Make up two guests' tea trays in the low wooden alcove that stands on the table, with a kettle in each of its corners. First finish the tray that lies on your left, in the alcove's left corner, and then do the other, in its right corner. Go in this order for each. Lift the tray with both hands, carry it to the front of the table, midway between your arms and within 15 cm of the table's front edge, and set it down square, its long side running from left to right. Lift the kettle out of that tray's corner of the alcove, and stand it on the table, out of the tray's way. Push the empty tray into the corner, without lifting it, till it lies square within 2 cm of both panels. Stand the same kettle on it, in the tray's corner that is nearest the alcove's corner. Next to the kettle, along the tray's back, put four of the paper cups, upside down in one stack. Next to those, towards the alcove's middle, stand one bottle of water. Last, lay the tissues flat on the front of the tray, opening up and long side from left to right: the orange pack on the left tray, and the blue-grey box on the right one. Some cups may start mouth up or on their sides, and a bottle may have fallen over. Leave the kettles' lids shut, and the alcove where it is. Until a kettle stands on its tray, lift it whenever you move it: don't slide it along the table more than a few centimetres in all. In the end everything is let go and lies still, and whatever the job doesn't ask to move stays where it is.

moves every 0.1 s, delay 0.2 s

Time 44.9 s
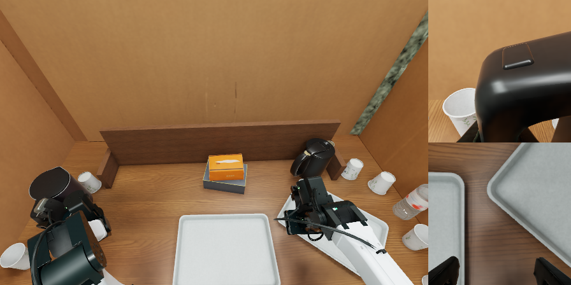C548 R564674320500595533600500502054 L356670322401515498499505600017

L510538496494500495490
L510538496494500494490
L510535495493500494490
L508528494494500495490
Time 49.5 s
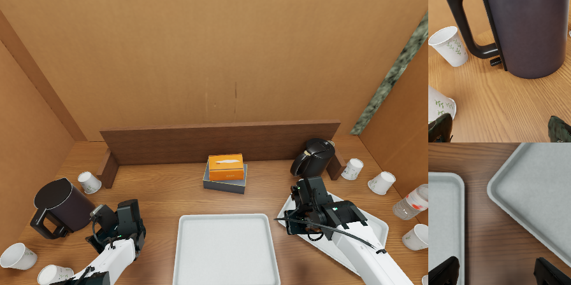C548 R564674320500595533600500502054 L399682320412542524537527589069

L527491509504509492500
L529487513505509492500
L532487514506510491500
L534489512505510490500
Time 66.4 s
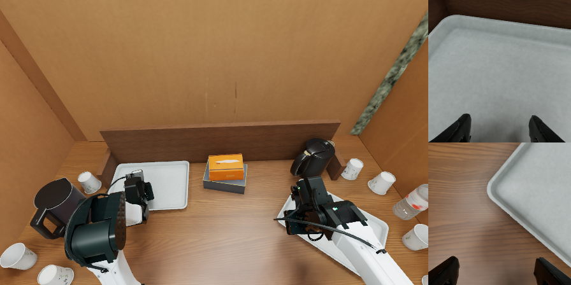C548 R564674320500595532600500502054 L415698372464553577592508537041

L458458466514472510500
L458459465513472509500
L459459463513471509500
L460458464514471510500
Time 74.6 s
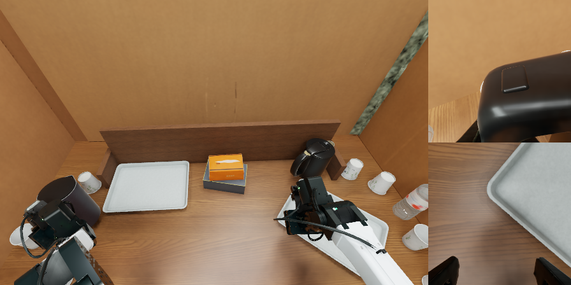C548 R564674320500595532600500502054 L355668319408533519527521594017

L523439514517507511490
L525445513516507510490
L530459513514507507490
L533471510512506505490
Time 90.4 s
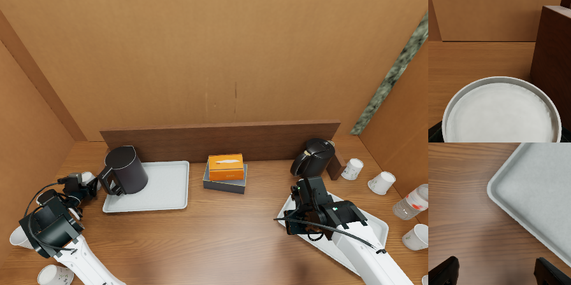C548 R564674320500595532600500502054 L359697385507519598600498493060

L502452499501500501490
L503442499502499501490
L504434499502496499490
L504432499500493496490
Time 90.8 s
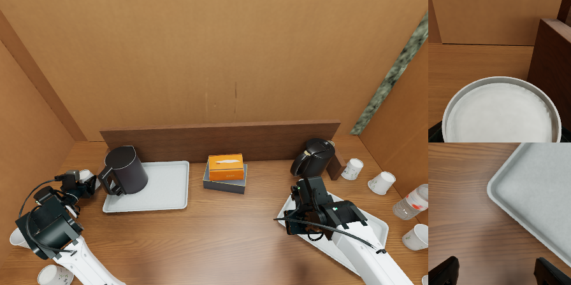C548 R564674320500595532600500502054 L360690385507521598600496494060

L503428499500491494490
L503422502501490495490
L508419504502489497490
L510415505503488498490
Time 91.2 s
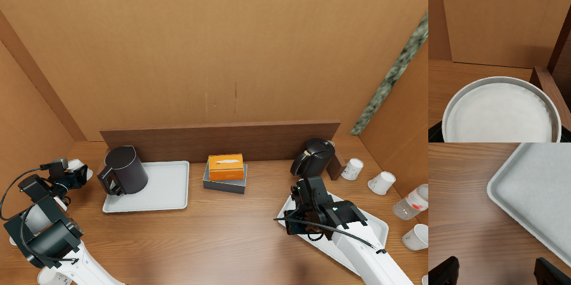C548 R564674320500595532600500502054 L360668384501523597599488502060

L517419504503488499490
L522425503502488499490
L528448501500489498490
L530466500499489498490
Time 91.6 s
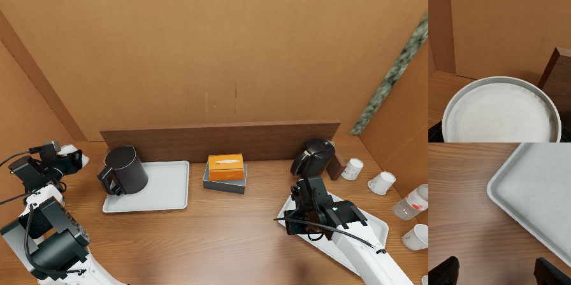C548 R564674320500595532600500502054 L366647384492526596598483512060

L532478499498489498490
L533486499497489498490
L534488500498489499490
L534488499499489499490
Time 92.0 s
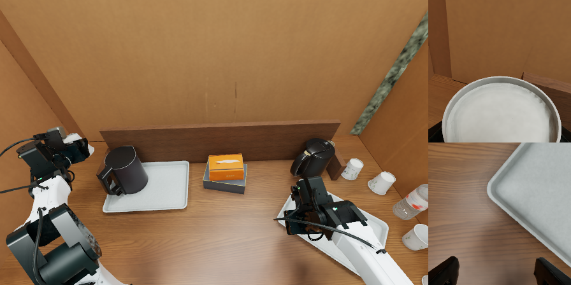C548 R564674320500595532600500502054 L376638385486527595596482519060

L534490498499488499490
L534492497499488500490
L534495497499488500490
L533497497498487500490
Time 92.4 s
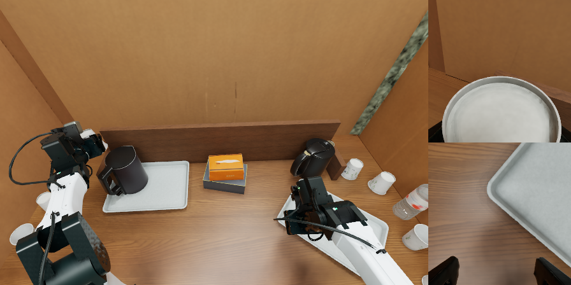C548 R564674320500595532600500502054 L391635387479530593594482528060

L532499497498487501490
L531499497499487501490
L531499497499486502490
L530499497499486502490
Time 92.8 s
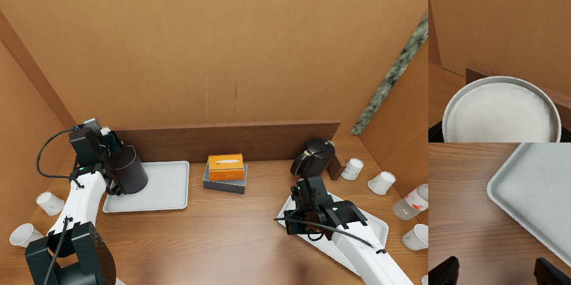C548 R564674320500595532600500502054 L403635388472532591592483534060

L530500501499486503490
L528501505499485503490
L528504510499485503490
L527506515500485503490
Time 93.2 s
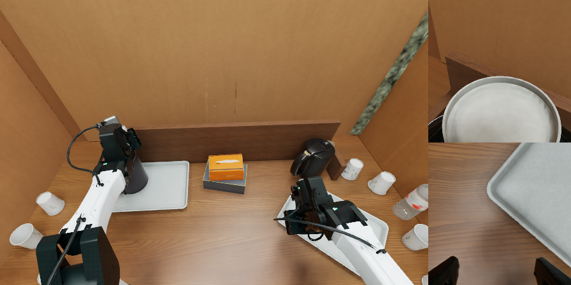C548 R564674320500595532600500502054 L419636389463533587589486543060

L522511519501485504490
L517513521501485504490
L508522515501486504490
L503530508500487504490
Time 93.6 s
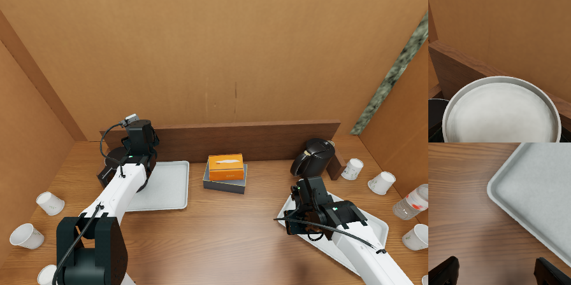C548 R564674320500595532600500502054 L429640396453533582585490552060

L500532502499489504490
L500541499497489505490
L501549498496489505490
L500542497495491504490
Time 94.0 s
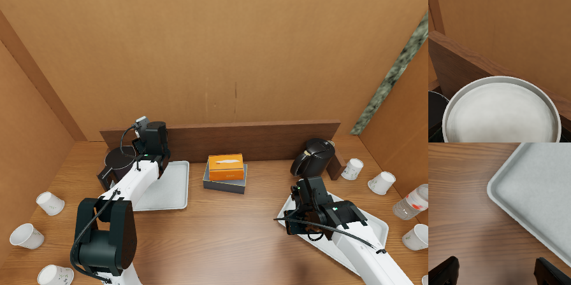C548 R564674320500595532600500502054 L431646398445530578580491559060

L499542496496491505490
L499539496499490506490
L500545496498489507490
L500551495496489508490
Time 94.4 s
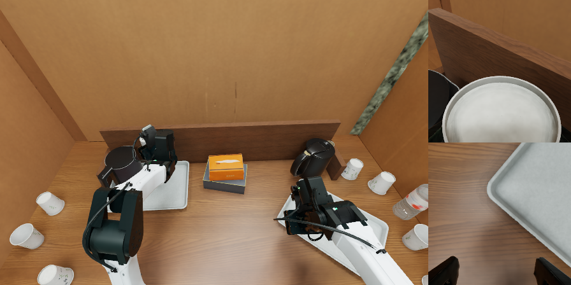C548 R564674320500595532600500502054 L431657399437527573574494566060

L499549494497489508490
L498546493497489508490
L498535492496491507490
L498532492496493506490
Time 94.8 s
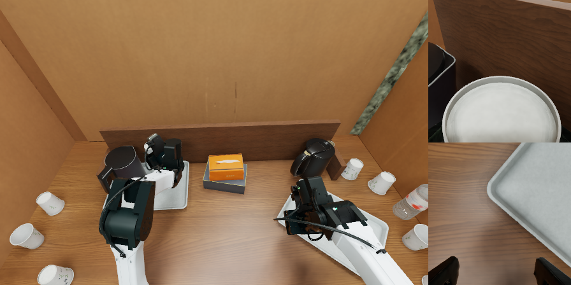C548 R564674320500595532600500502054 L431670400429522567568497573060

L497528493497494505490
L498530493497495504490
L499530493496496504490
L500526494496497503490
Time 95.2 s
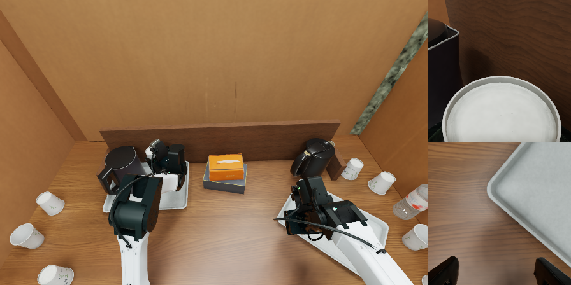C548 R564674320500595532600500502054 L430677399425519563564498577060

L501523495496498503490
L502521496497499502490
L502520496497499502490
L502521496497499502490
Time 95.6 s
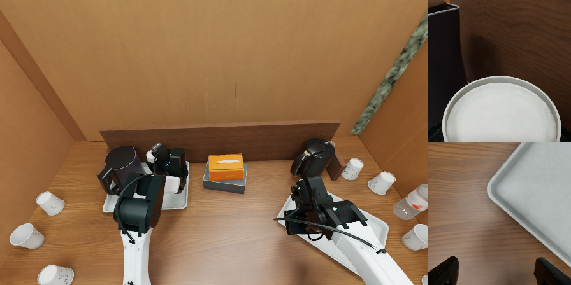C548 R564674320500595532600500502054 L429681399423519562562499578060

L502521496498499502490
L502519496497499502490
L502516495496499502490
L502513495496499502490
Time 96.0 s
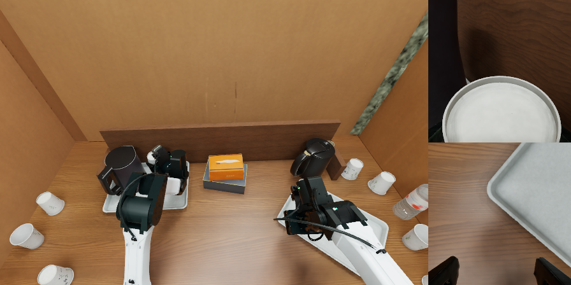C548 R564674320500595532600500502054 L429684399423518562562498578060

L502512495497499502490
L503512495497499502490
L503512495496499502490
L502511496497500502490
L501506497
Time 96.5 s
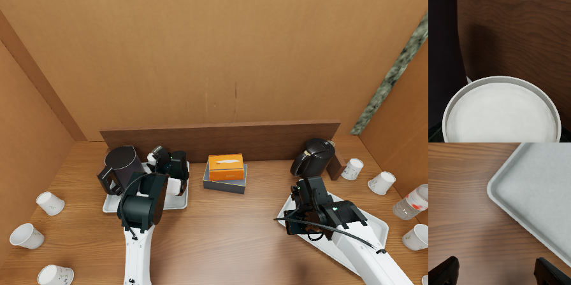C548 R564674320500595532600500502054 L430686399423518561562499579060

L499503498
hold
hold
hold
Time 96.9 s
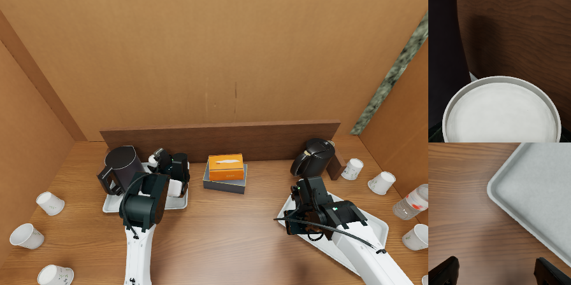C548 R564674320500595532600500502054 L430687398423518561562502579060

hold
hold
L499509502
L497515504
L496520505
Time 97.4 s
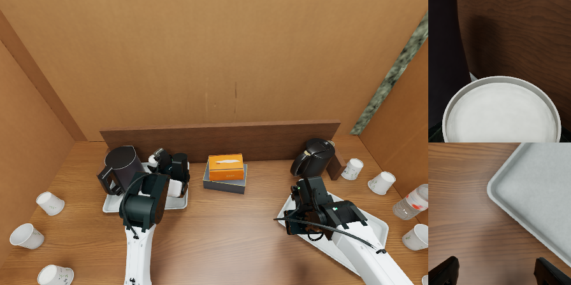C548 R564674320500595532600500502054 L430687398423518561562501579060

L497513505
L498506507
L499502508503500499490
L499502508503500499490
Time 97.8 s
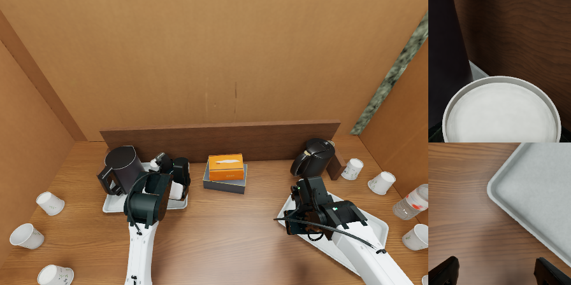C548 R564674320500595532600500502054 L430695398423519560562504578060

L499503508503500499490
L499502508503500499490
L500502504
L501502500500501499490
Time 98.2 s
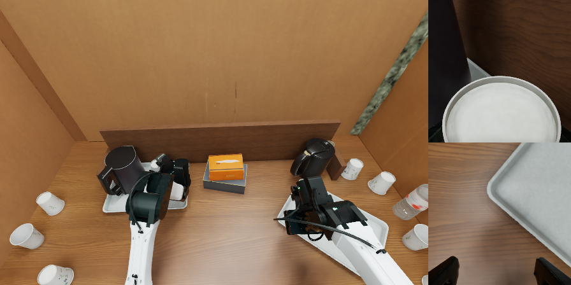C548 R564674320500595532600500502054 L430696398422518560562502579060

L500503500
L499502500
L499503500499500499529
L499503500499500499529
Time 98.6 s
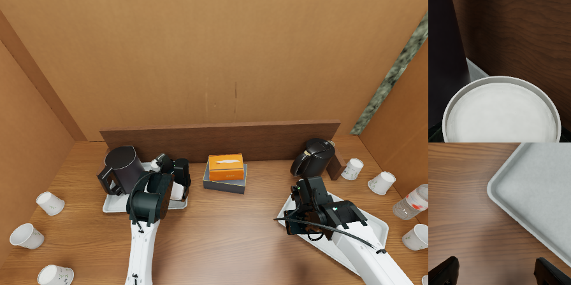C548 R564674320500595532600500502054 L430696399422517560561501579060

L499502500499500499517
hold
hold
hold
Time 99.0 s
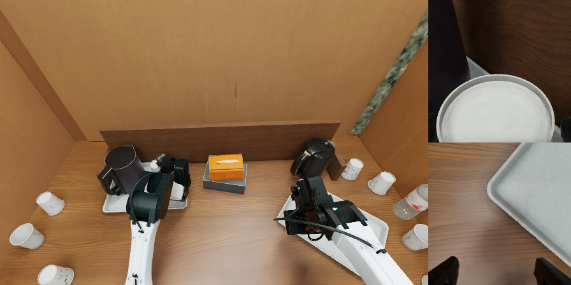C548 R564674320500595532600500502054 L430697398422518560561503579087

hold
hold
L500498501
L500498502
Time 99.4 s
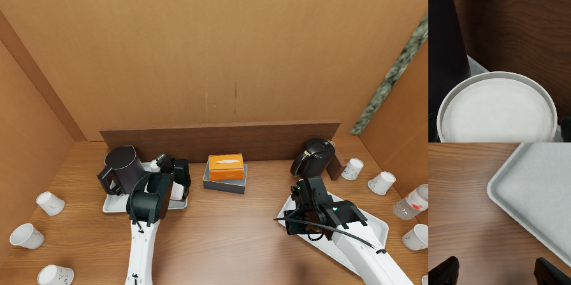C548 R564674320500595532600500502054 L430697398422519560561502579087

L500498502
L501498502
L501498501
L501498501
L500498501
L500498501
L500498501
L500498501
L500498501
L511493492
L522488483501501500500
L521486482
L525481480504499500500
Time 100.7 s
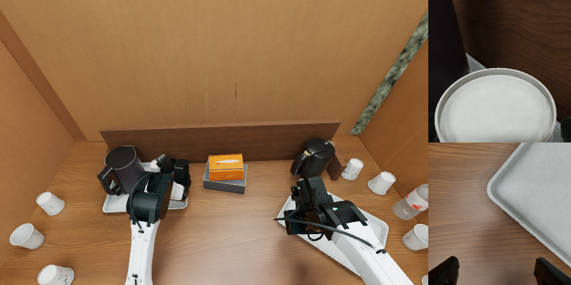C548 R564674320500595532600500502054 L432698396423520561563504578087

L524481476504498499500
L528484471502501496500
L531483472503505492500
L525481471505507487500
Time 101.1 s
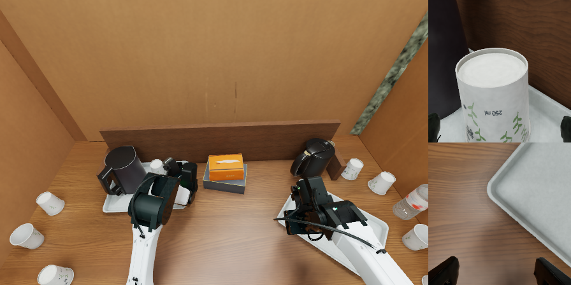C548 R564674320500595532600500502054 L442696390426523563566505575087

L520482470505510484500
L504485471504510483500
L491488474504510484500
L481492476502511485500
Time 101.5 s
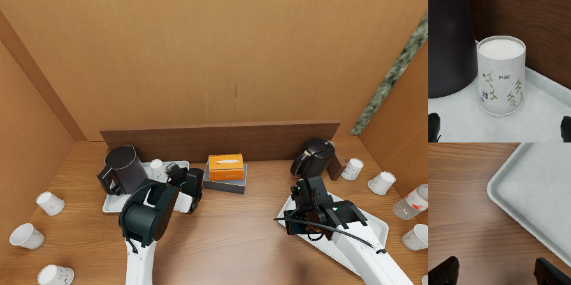C548 R564674320500595532600500502054 L447692381434529569572498570087

L474495476500512486500
L471495478499513487500
L473495481499514488500
L474496483499514489500
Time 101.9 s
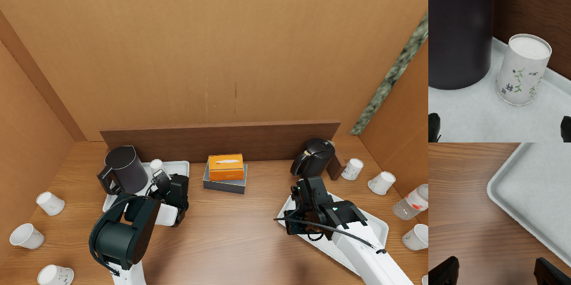C548 R564674320500595532600500502054 L440690371446538575576486563087

L474497483499514491500
L475499482499513492500
L476500481498513493500
L476500481498512494500
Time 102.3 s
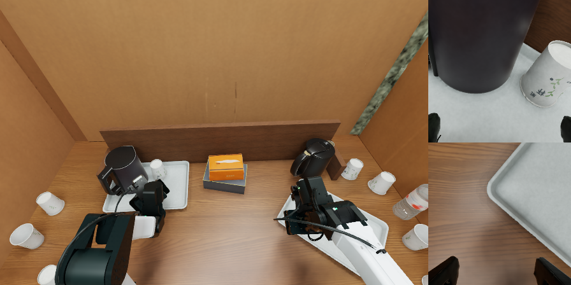C548 R564674320500595532600500502054 L428689364457545578579477557087

L476500481499511495500
L476501481499510497500
L476502481499509498500
L476502481499508499500
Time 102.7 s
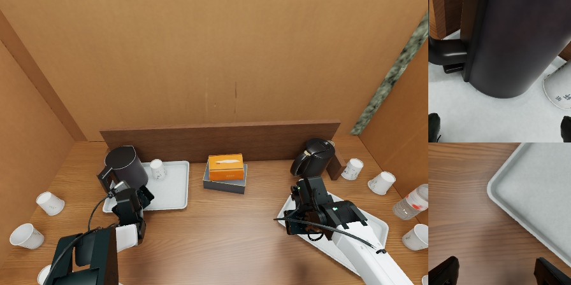C548 R564674320500595532600500502054 L415688357465549580580471553087

L475502480500507500500
L474504480499505501500
L474507480499504502500
L473510481499502503500
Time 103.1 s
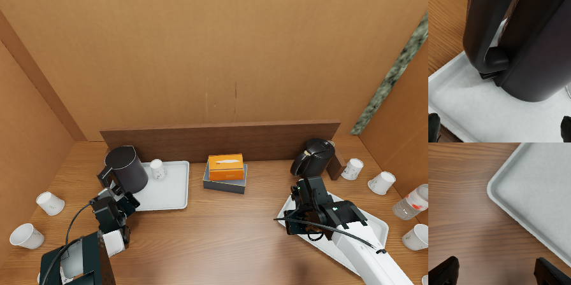C548 R564674320500595532600500502054 L404689351467551580580470552087

L471516481498501503500
L469514484498500505500
L466506487499498507500
L476500494500500506500
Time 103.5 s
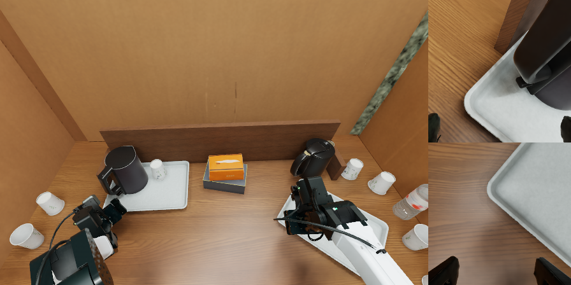C548 R564674320500595532600500502054 L393691345464550579579471554087

L471495497501498508500
L463492498502495511500
L467494498501495509500
L466498496500493509500
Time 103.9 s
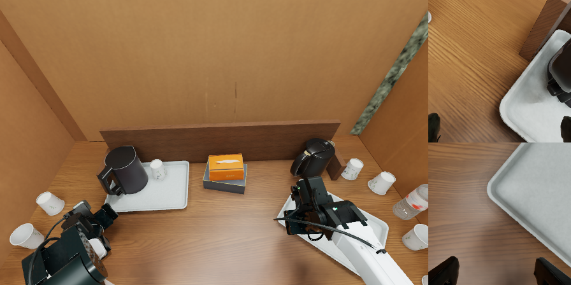C548 R564674320500595532600500502054 L384692342458548577578476557087

L461499494500490511500
L453500494500487513500
L451501493499485514500
L451501495499483515500
